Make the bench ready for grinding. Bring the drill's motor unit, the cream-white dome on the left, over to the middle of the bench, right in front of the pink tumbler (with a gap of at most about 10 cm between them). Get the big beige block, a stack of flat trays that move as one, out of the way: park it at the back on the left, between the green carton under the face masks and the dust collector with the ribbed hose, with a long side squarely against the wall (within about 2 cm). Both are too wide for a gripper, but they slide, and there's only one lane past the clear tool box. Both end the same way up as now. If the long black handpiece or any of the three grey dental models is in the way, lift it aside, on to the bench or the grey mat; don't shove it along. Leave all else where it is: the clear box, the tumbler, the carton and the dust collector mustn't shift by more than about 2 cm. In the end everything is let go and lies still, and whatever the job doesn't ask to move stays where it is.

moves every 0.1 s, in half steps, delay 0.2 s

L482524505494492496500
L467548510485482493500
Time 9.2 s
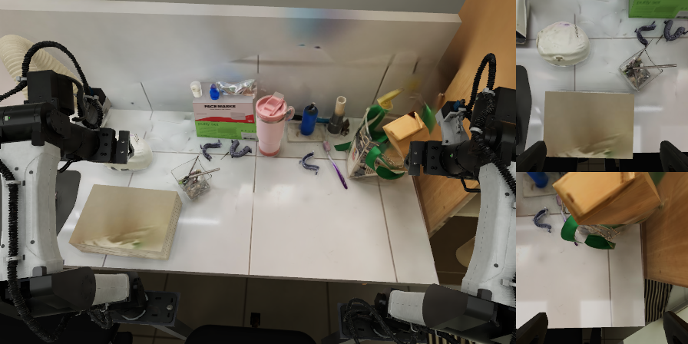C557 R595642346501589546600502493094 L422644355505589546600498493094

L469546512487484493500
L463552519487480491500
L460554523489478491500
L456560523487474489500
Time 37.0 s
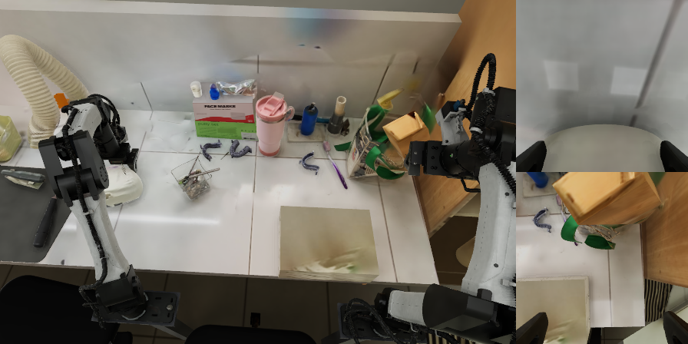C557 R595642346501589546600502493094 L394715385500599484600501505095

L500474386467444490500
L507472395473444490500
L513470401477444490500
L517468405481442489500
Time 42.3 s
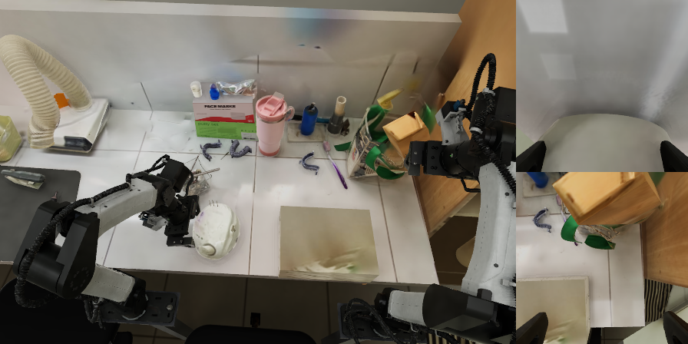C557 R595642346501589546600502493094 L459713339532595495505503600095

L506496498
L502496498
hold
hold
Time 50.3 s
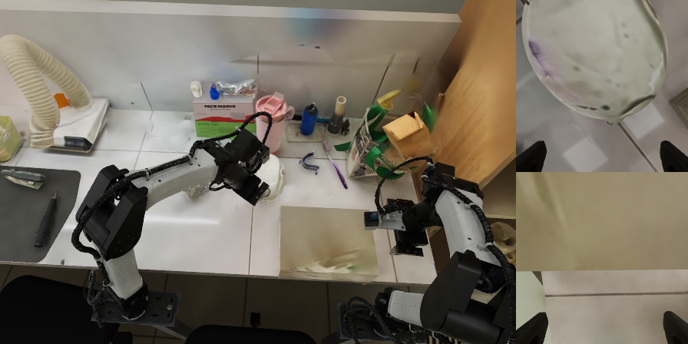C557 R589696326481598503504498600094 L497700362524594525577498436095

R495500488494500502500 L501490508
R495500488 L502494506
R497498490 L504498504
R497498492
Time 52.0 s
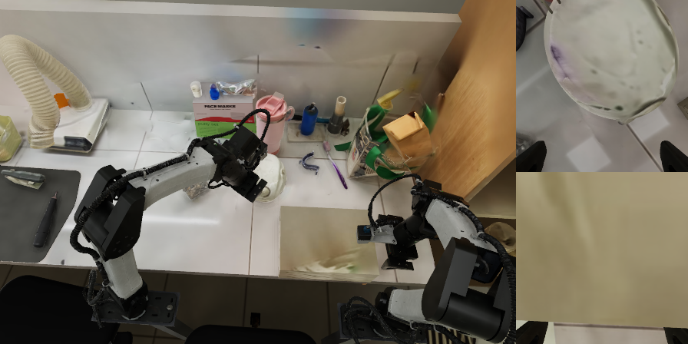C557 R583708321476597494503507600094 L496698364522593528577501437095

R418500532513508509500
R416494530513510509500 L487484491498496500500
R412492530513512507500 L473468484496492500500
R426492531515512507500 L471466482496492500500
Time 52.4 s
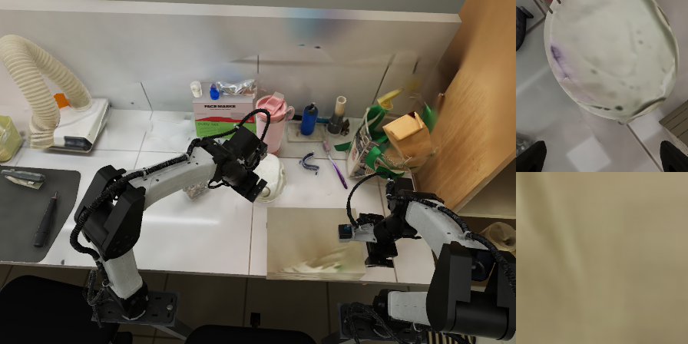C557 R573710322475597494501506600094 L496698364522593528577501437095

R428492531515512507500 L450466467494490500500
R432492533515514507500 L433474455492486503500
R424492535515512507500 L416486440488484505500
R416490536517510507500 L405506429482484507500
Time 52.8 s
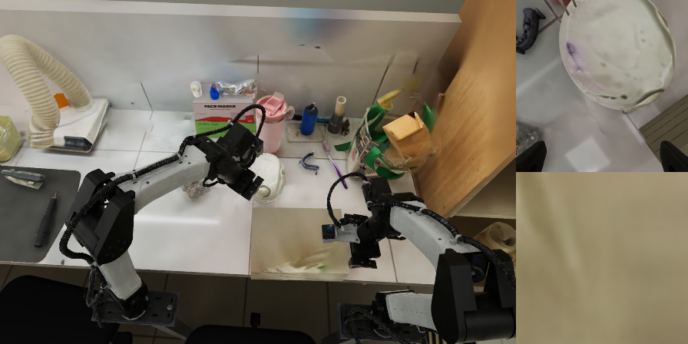C557 R563710322475596494502507600094 L492693364523592530579501438095

R412490538517512509500 L404518425480484507500
R409490541517512509500 L404522425480482507500
R431490543515512509500 L432522439482486505500
R423488548517510509500 L434518439482488505500
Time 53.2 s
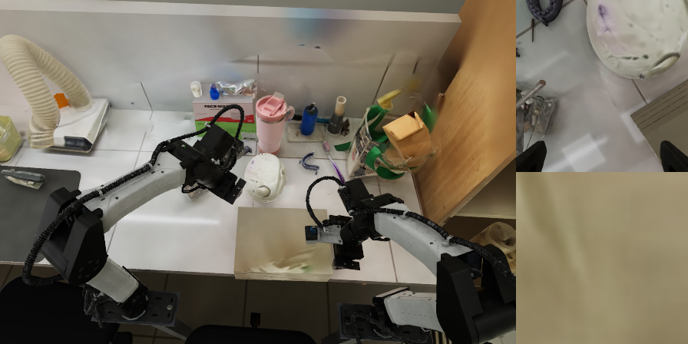C557 R552710321475597494503507600094 L480689358520593531583500444095

R409484553519510511500 L429520437482488505500
R388480558521508511500 L413524426480486505500
R408480559521508513500 L433522437482488505500
R404480559521508513500 L437522436482490505500
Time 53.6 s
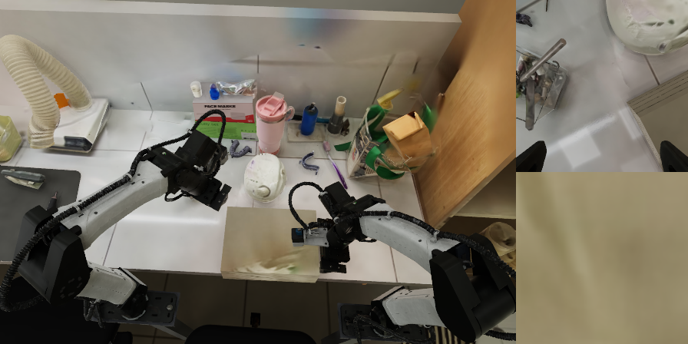C557 R544711319477597491505510599094 L470689352518594530586499449095

R398480557521508513500 L435524432480490505500
R378480557521506515500 L418526424478488506500
R392478558523506516500 L435522432482492505500
R392478558523508516500 L437524430482494505500
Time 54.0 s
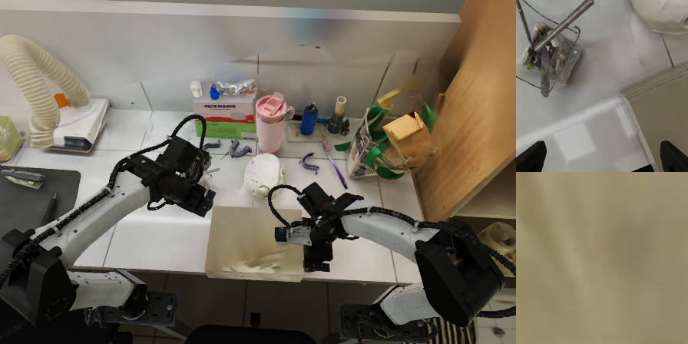C557 R534712320479597491505511599094 L461688347516595529590498456095

R386478556521508517500 L435528426480496505500
R370478555521506517500 L420528421478492506500
R387478552521506519500 L439526432480496505500
R385476550521506519500 L443526430478498506500
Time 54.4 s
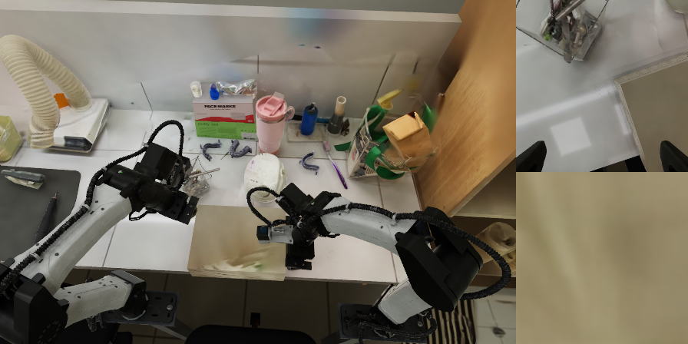C557 R521712322480598491505510599094 L449688341513595528593498464095

R381478550521506519500 L441528424476498506500
R365478550519504517500 L426528417476494504500
R385478544519504519500 L447526426478498504500
R387478542517504519500 L451526425478500502500
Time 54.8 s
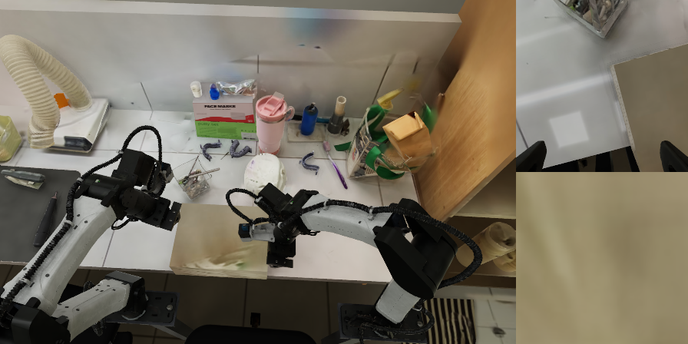C557 R511712323479598493506509599094 L440687336510596527595499469095

R384480538517504517500 L448528423476502502500
R366482540517504515500 L436528416476496500500
R386482534515504515500 L459526427478502500500
R392480530515504515500 L465526426480506497500
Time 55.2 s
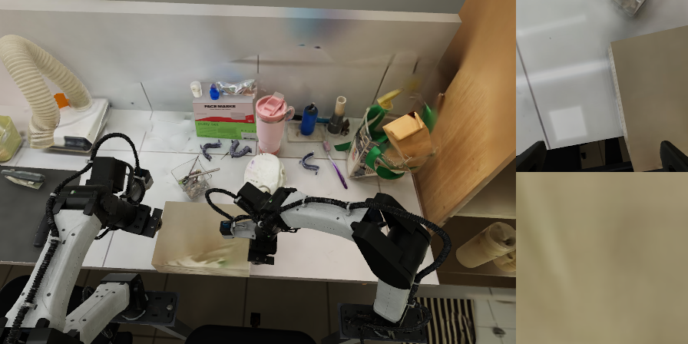C557 R499712325478597494505507600094 L429687331506596527597500476095

R394482530513504513500 L463528424480506495500
R376484531513504513500 L448526419480500495500
R392484528513504515500 L473526432479506493500
R393486524513504513500 L481524435481510491500
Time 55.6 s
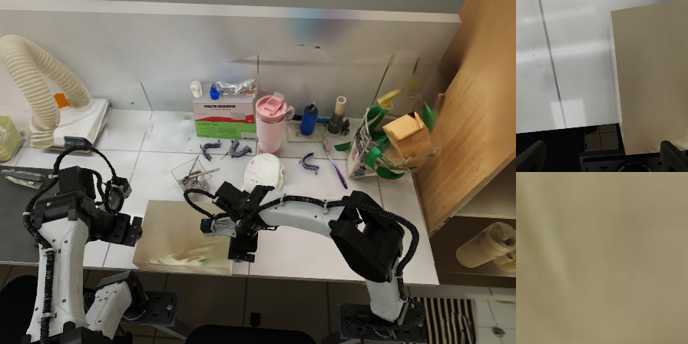C557 R487711327478597495505506600094 L417687324501597524599503484095

R395486521511504511500 L477524435483510489500
R375486525511504513500 L461524431483502489500
R393486522513504513500 L482522445485508487500
R397488517511502517500 L487524453487512487500
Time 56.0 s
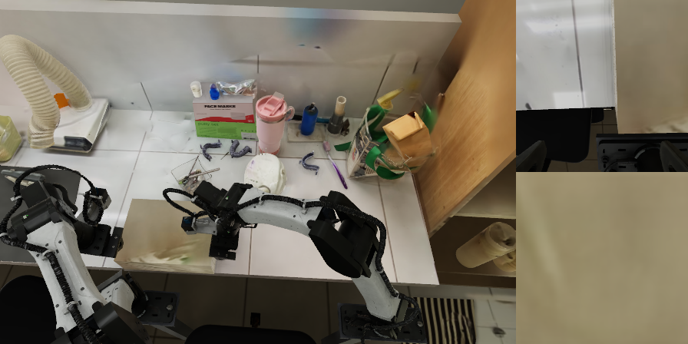C557 R475711329477597495505506600094 L407688316496598521599506490095

R397490517512502521500 L481526453489510487500
R381492520512502525500 L464530446491502487500
R395492515512502525500 L479524463493504488500
R389492514511502539500 L486536479495508490500
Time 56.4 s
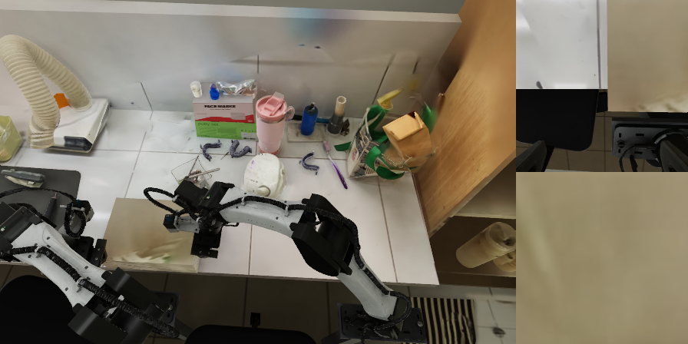C557 R464711330475597496505505600094 L399690309496599516600505494095

R381492514512502551500 L489546487498506494500
R385488518512502551500 L495544488498504494500
R373490517512502553500 L509538489497502490500
R371486515510502551500 L516526495497504490500
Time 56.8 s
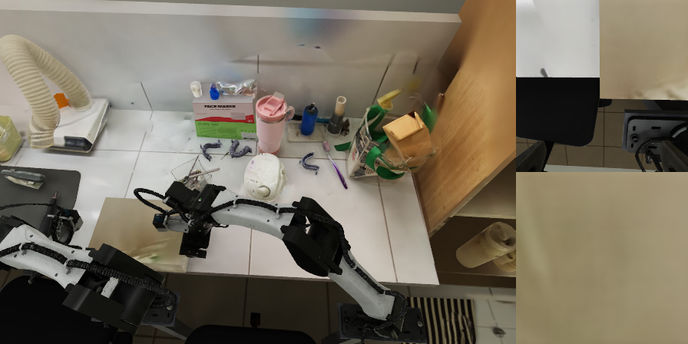C557 R456712331468595498505504600094 L393693305497599514600504495095

R367484513510502553500 L520522495497502490500
R367472515512502553500 L522522494497502488500
R377456517513500549500 L524522494497502488500
R383450516513500547500 L520518495497502488500
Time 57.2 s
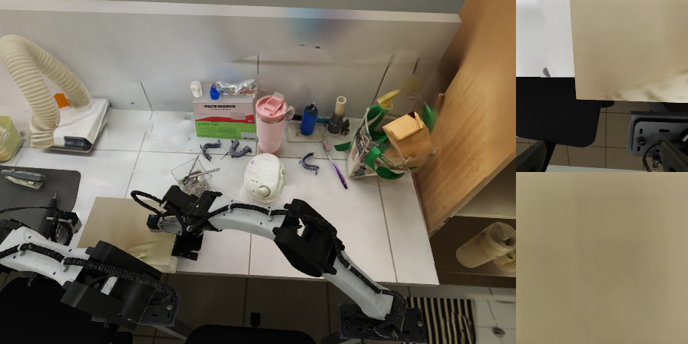C557 R448717331459591498506505600094 L392695305496599514600505494095

R391450516511500543500 L514510497497500492500
R397450515511500543500 L510504499
R401452513511500541500 L508502499
R405452513513500539500 L508500499
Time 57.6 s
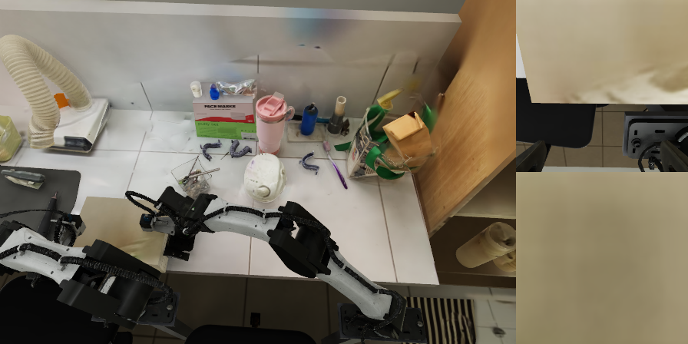C557 R442717331453588499506505600094 L393697304499599513600502493095

R407452513513500539500 L506500500
R407452513513500539500 L506500500
R413452512511500537500 L506500498
R417452512511500537500 L506500498
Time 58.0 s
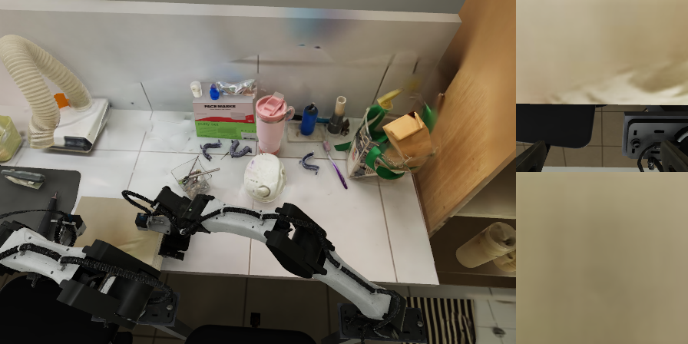C557 R438717332450586499506505600094 L394697304500599513600501493095

R422452509511500535500 L506500498
R426452509512500533500 L506500500
R426452509512500533500 L504500500
R426454509512500533500
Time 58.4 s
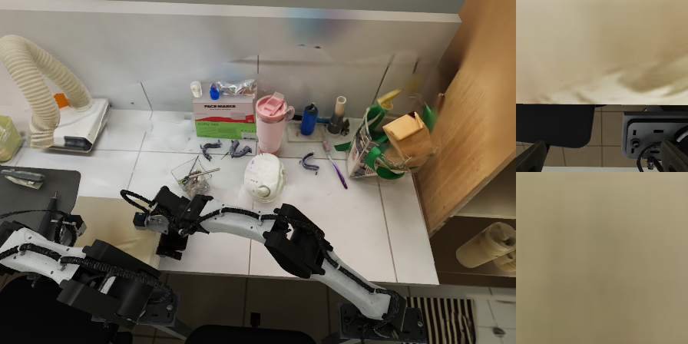C557 R437717332448586499506505600094 L394697304500599512600501493095

R432454509510500531500
R443456512510500529500
R455462513510500523500
R465468515509500519500
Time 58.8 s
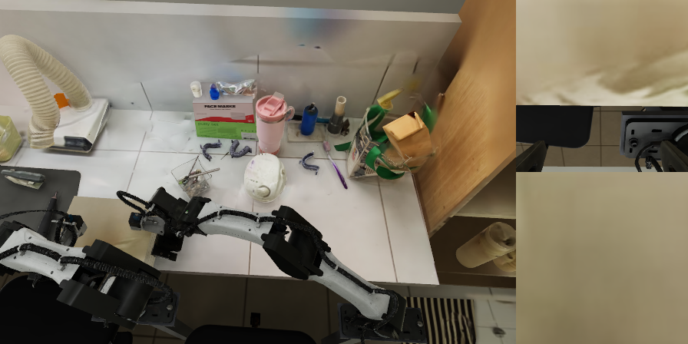C557 R432715331444583500506504600094 L394697304501599512600500493095

R475474514507500516500
R483482511505500512500
R491490509505500508500
R496496504
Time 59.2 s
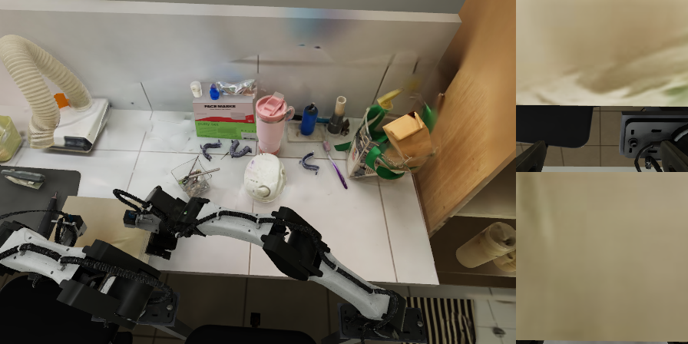C557 R429712332438579502506502600094 L394697304501599512600500494095

hold
R506504502
R508506499
R508506499
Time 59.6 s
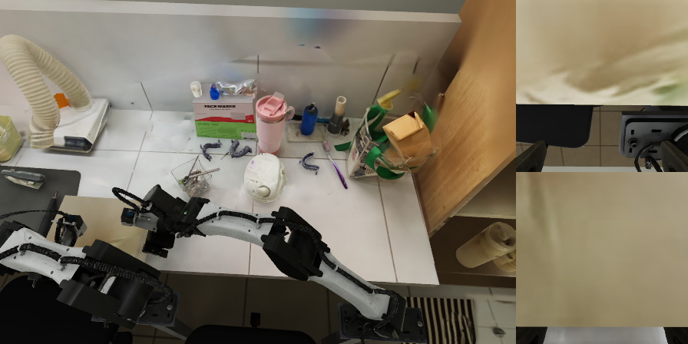C557 R427711333435576504506500600094 L394697304501599512600500494095

R508506499
R508506499
R508506499
R508504499
R508504499
R508504499
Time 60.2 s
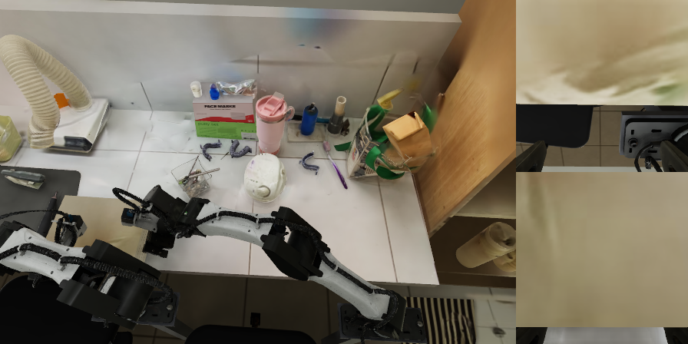C557 R427711333435576504506500600094 L394697304501599512600500494095

R534488500498502494500 L496530496
R558474498495506492500 L492558495
R554462498496506494500 L488556497
R551426508498512502500 L475546510505502508500
R557414516498518502500 L465536522505504512500
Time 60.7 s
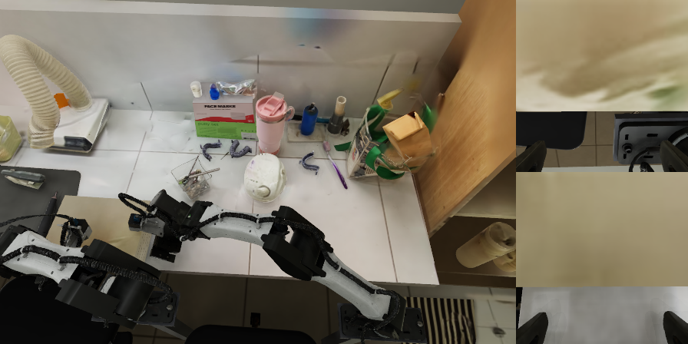C557 R433716331440580501506503600094 L397702302505599511600496495095

R569426517496522498500 L470536524505504512500
R576432523494526498500 L473526538509506509500
R584442522494528494500 L473514550513506509500
R588450520491530493500 L474506558517506507500
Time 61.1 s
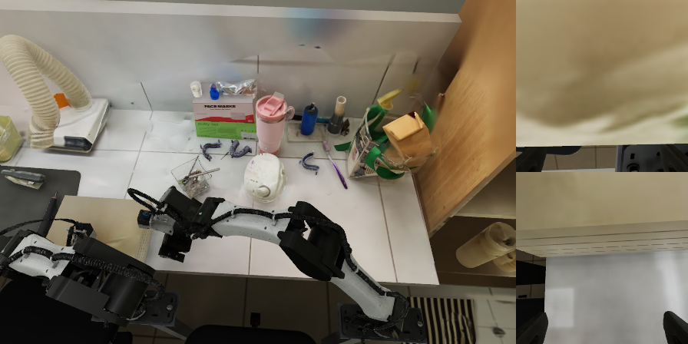C557 R441707329441581502510505599094 L396709303505599511600496494095

R588448520493530490500 L479504570523504506500
R593450515493532488500 L481504578528500504500
R595456513491530487500 L484504587534502504500
R603460511491532485500 L489504595530500502500
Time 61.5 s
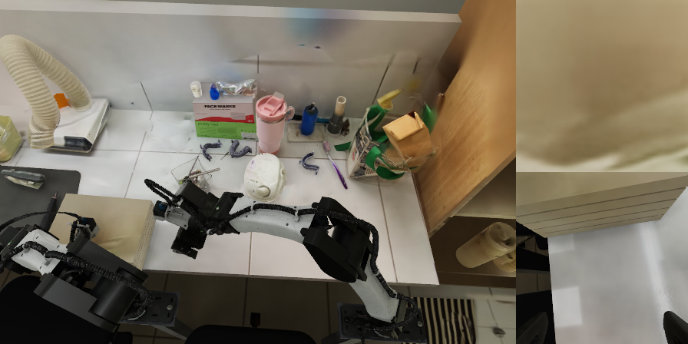C557 R453701330443582505521508597094 L396710309504599514600497491095

R607462512491532485500 L489502603526500502500
R607466510491532485500 L489498605522498504500
R607464508491532485500 L486494607520496505500
R609466508491532483500 L482490612519494507500
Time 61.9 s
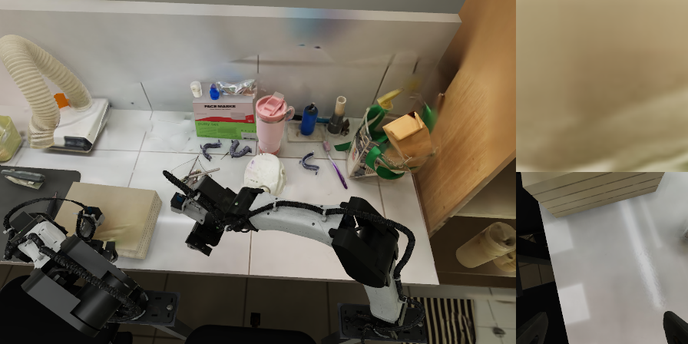C557 R465695330446584509532511594094 L397712319506598521599496488095

R607468507491532483500 L476484614519494509500
R611470504491532483500 L470480620519494511500
R614472502491532483500 L469478625521492513500
R612474502491532483500 L469480623519494513500
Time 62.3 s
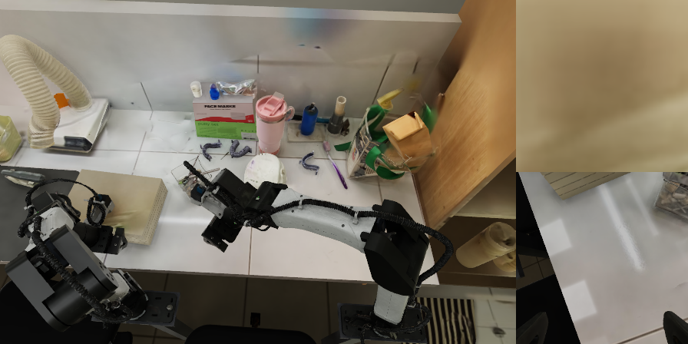C557 R479688331451586512545513588094 L401713330509597520599493488095

R612472502491532483500 L469478627519494513500
R614472500491532481500 L469478629519494513500
R614476498491532481500 L469478629521494515500
R616476496493532480500 L471480628521494515500
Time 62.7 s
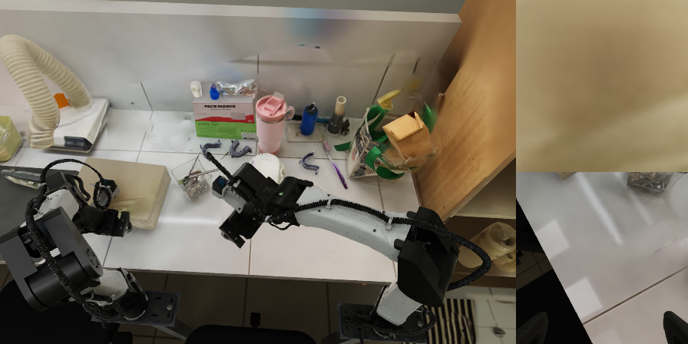C557 R492683332455588516556514582094 L402713342510598520599492488095

R620478494493532480500 L473482630519496515500
R618480494493532480500 L475482630519496513500
R618478494491532481500 L477482632521496513500
R620478494491534481500 L479482632521496513500
